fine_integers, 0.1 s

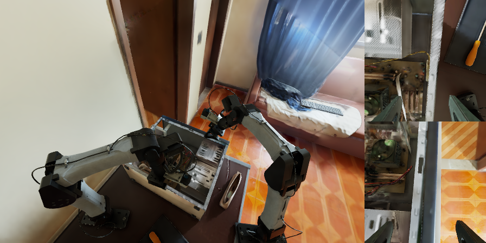R 399 -99 224, 18 56 -81, 95 -32 -1, 79. L 114 74 228, -9 -23 -97, -95 31 1, 60. Camera -103 10 804, 69 5 -72, 10 -99 3
39904,-9908,22440,-21770,-15635,-6999,7895,11367,7442,22848,17182,-23680,1986,5960

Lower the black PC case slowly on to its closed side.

39900,-9910,22646,-21762,-15547,-7064,7992,11162,7388,22947,17074,-23768,1868,5954
